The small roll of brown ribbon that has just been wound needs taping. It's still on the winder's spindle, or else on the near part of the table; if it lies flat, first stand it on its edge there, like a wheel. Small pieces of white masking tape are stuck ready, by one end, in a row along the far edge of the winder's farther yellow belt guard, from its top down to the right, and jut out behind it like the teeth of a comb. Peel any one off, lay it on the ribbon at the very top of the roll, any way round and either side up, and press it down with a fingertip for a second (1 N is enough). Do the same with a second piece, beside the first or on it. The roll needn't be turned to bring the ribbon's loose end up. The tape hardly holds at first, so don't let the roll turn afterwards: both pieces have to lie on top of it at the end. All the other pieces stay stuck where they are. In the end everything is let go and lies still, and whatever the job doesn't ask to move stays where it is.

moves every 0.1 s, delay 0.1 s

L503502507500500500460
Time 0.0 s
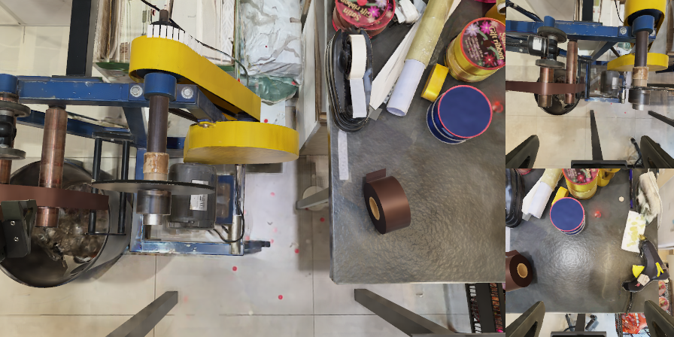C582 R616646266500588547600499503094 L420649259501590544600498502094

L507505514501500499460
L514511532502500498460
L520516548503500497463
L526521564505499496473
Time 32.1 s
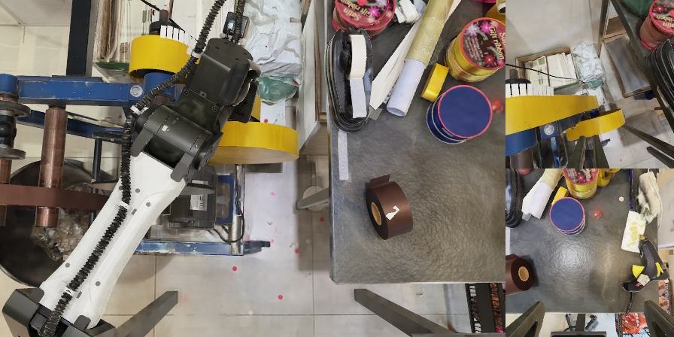C582 R616646266500588547600499503094 L496675316518576562596501471007

L565488450507509496500
L565488451506509495500
L564489451506508496500
L564491450505508496500
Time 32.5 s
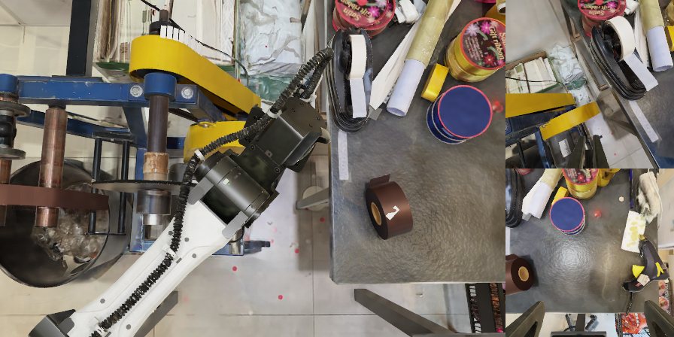C582 R616646266500588547600499503094 L522674296531574559589500454007

L565492451505508496500
L567495453505508495500
L564504458504507496500
L560518461503506499500
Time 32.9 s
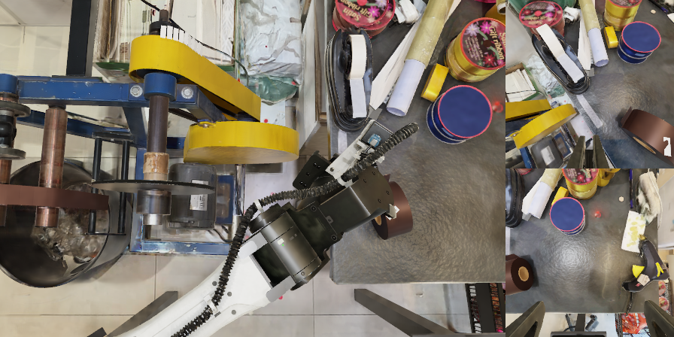C582 R616646266500588547600499503094 L541669280541571557582499442007

L551523469502504500500
L544519475502503499500
L532513484502501499500
L524509490502500499500
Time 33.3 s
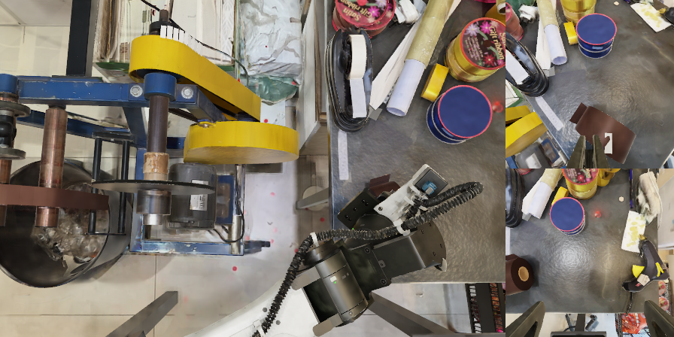C582 R616646266500588547600499503094 L560673266548570552574499433007

L514509497
L507511500501497500500
L503514502501497501500
L503514502501497501500
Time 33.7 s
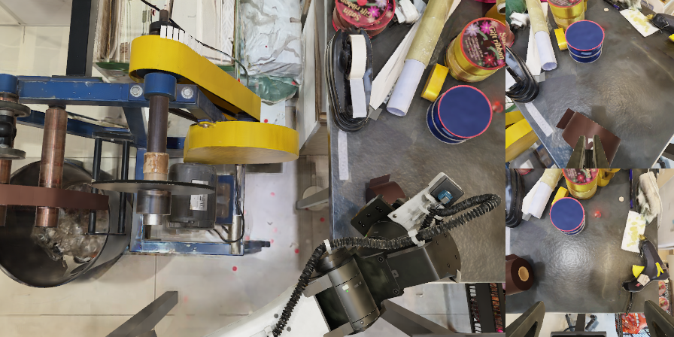C582 R616646266500588547600499503094 L564672264551569552573498432007

L503514501501497501500
L503514502501497501500
L503514501501497501500
L503514500
L502510499
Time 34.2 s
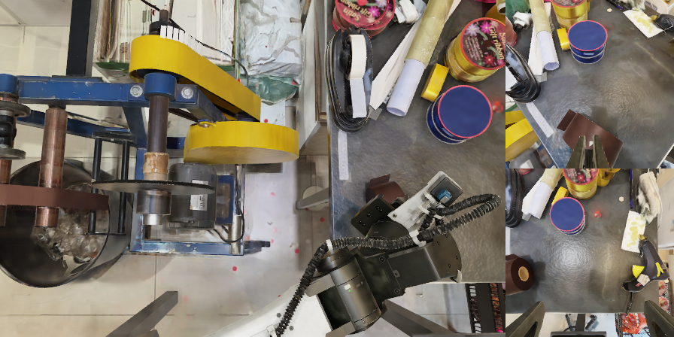C582 R616646266500588547600499503094 L564673265549568554574499433007

L501505500
hold
hold
hold
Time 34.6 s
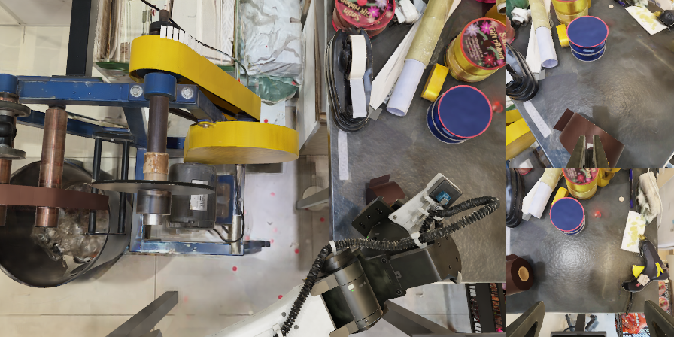C582 R616646266500588547600499503094 L565676264548568555575500434007

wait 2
L503504501
L508508502499501501500
L512513503
L515515503
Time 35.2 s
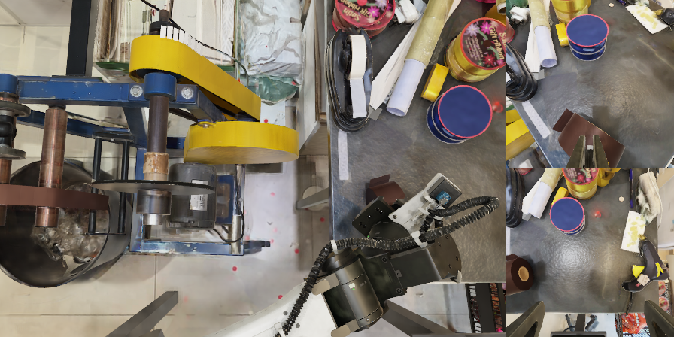C582 R616646266500588547600499503094 L565678265548569554575500434007

L512509502
L510500501500501499500
L508495500
L507496500
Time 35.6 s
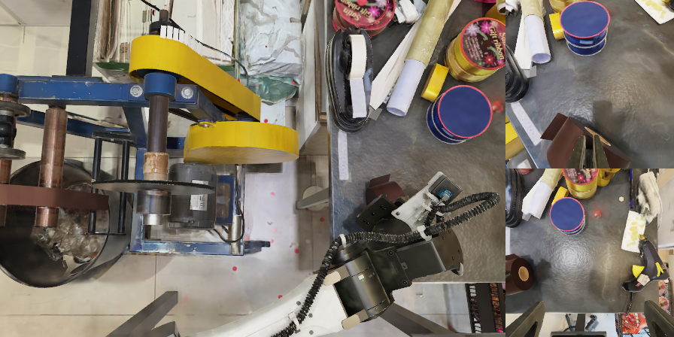C582 R616646266500588547600499503094 L568684266546570554575501434007

L504496498500501500509
L504496498500501500509
L504496498500501500506
L503496498
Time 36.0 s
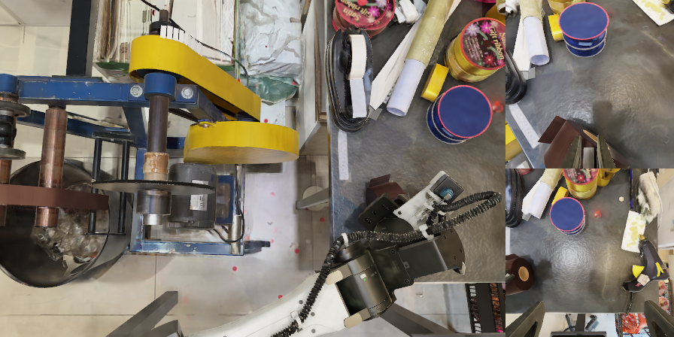C582 R616646266500588547600499503094 L568684266546570554575501434015

L502495498
L501496498
L500497498
L499499499
